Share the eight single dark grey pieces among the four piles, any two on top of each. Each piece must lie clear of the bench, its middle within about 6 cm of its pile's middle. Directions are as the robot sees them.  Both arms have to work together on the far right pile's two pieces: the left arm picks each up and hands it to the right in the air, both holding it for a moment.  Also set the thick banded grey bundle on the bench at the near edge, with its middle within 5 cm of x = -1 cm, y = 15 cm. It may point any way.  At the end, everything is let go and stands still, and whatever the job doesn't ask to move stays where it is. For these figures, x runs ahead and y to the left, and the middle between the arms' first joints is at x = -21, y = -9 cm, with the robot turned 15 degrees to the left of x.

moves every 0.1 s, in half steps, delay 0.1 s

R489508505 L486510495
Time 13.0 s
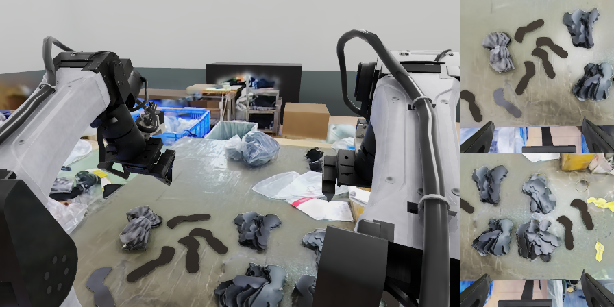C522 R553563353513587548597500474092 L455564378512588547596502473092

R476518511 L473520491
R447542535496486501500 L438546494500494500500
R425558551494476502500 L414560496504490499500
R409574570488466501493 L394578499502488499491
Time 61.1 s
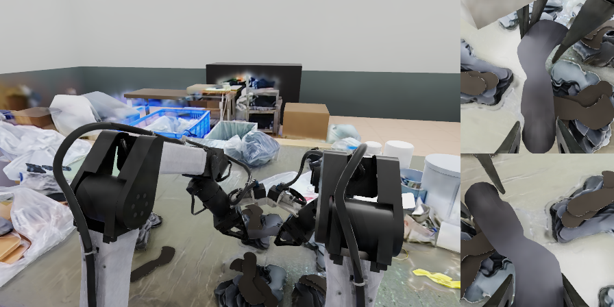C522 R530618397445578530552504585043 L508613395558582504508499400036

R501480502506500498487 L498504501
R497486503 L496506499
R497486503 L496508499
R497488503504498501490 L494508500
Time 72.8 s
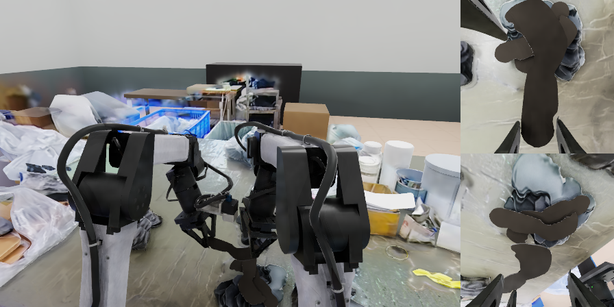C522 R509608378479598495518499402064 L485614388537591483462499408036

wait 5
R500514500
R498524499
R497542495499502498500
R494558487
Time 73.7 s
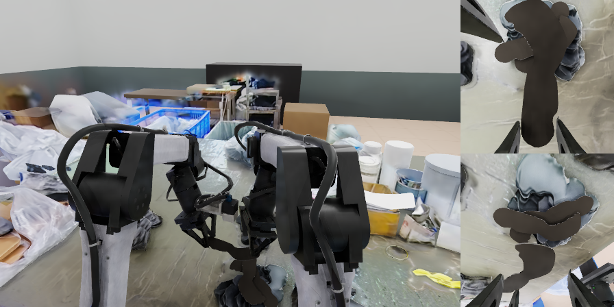C522 R509610380479598497519501402064 L485614388537591483462499408036

R496550485496504499500
R498536484494504500500
R501520487
R501514489
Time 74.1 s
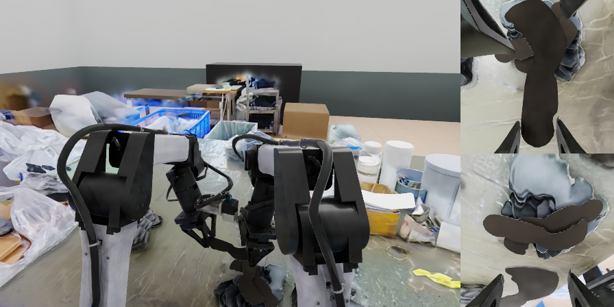C522 R508615379479598496518500402064 L485614388537591483462499408036

R502512491498502499465
R500512492498502499465
R500508494498500499484
R502508491498500499487
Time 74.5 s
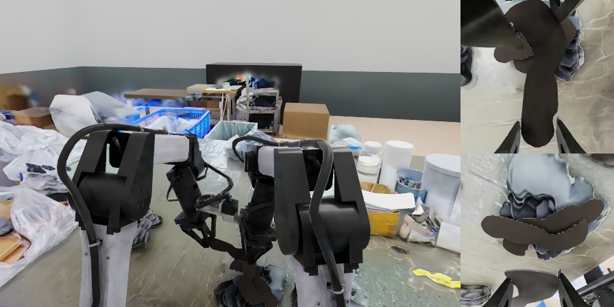C522 R508616379478598496517500401043 L485614388536592483461499408036

R500508494498500499487
R500506494498500499487
R501506496
R501504496
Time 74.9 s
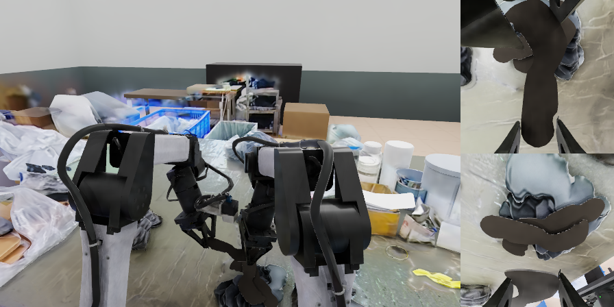C522 R507616378478597497516500401043 L485614388536592483460498408036

R501504498
R501504498
R501504498
R501504498
R501504498
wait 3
L502498499499498498522
L502498499499498498522
L500498500502500499514
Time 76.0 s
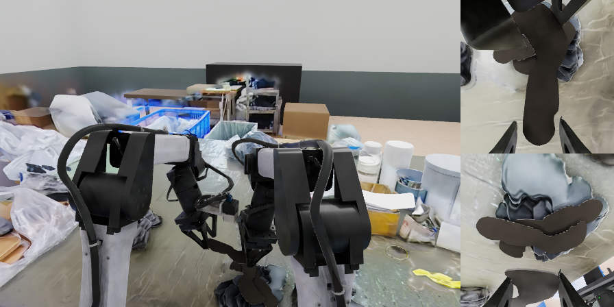C522 R508617377479598495517499401043 L486613388537591483462498407049

R501494510 L494504502503504503500
R501494510 L492506502503506505500
R501494510 L492508500503506505500
R500494508 L485500506502506506500
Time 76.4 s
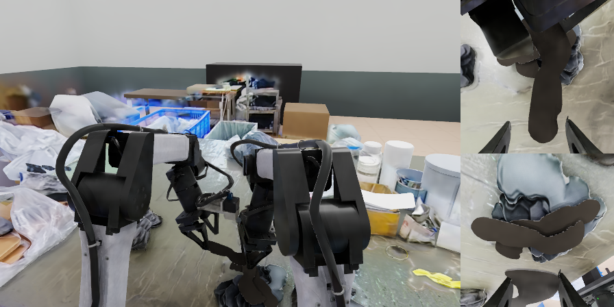C522 R507618377480598495517498402043 L486612388539591483463498407056

R500494508 L476494512501504504500
R513484511 L454482531502476508500
R525478510 L431480545503448512500
R563472519502518501490 L409482555500422516510
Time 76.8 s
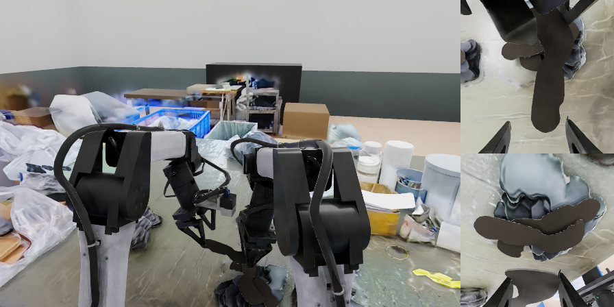C522 R508616377480598495517499401043 L483611390538592487467500406056

R600470527501534502490 L400478562501406518510
R629474542502550501490 L395482565497398521513
R640486552501556502490 L393488566493392520509
R640502554497560503490 L392494568491390521513
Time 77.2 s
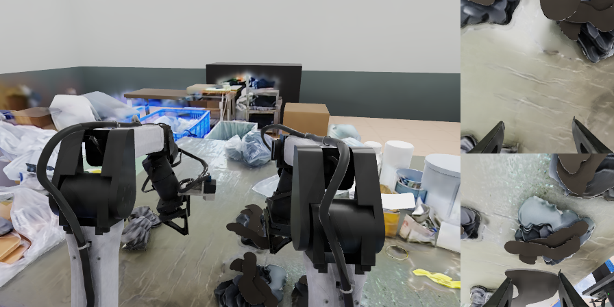C522 R528610384479598503494502400043 L466607401531595506518500402074

R640512558497562505490 L390504570489388520509
R636520561497562505490 L388520571484386519512
R634526562497564505490 L388536569479386516509
R627538564501562504490 L387544565477386514506
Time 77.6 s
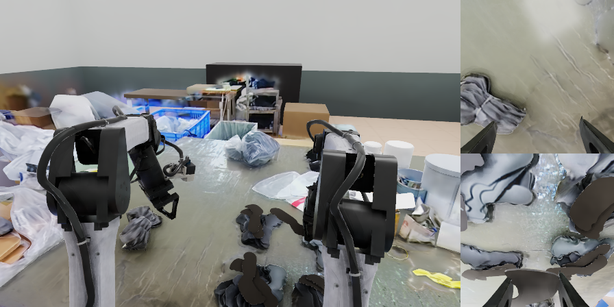C522 R550611393481598509466502406043 L452605412519597517562502421088

R621548565501560504490 L388544561476386512500
R597560553499554504490 L397548558476392511500
R578570544499550504490 L405554556478400510500
R545570523495538505490 L424560543484416508500
